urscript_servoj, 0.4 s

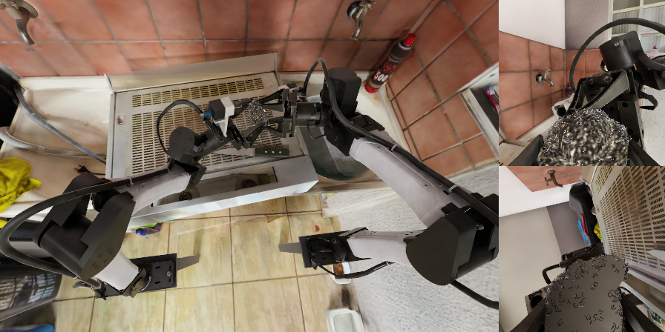R joints 14 86 64 -2 -59 82, 351 -76 297, 25 95 -20, -25 -14 -96, 59. L joints -37 109 56 73 31 -11, 352 -67 299, 33 -90 29, -94 -34 1, 70. Camera 47 9 722, 36 -9 -93, -12 -99 5
servoj([0.2403, 1.4988, 1.1099, -0.0313, -1.0311, 1.4240]) # right
rq_move(91) # right
servoj([-0.6479, 1.9056, 0.9815, 1.2658, 0.5448, -0.1961]) # left
rq_move(60) # left

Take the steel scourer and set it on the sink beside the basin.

servoj([0.2420, 1.4999, 1.1103, -0.0377, -1.0293, 1.4179]) # right
rq_move(103) # right
servoj([-0.6489, 1.9032, 0.9733, 1.2661, 0.5423, -0.1988]) # left
rq_move(1) # left
